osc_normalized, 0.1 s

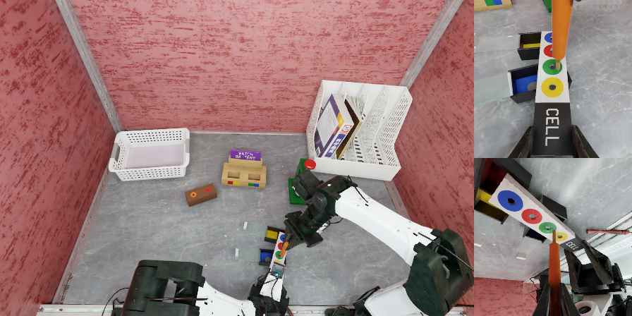R 175 -93 133, -25 43 -87, -87 -49 1, 12. L 98 -53 45, 77 -29 -57, -35 -94 0, 38. Camera -128 71 884, 64 -2 -77, 0 -100 2

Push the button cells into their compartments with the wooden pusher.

[0.005, 0.003, -0.009, 0.000, 0.000, 0.000, 1.00, 0.000, 0.000, 0.000, 0.000, 0.000, 0.000, 1.00]
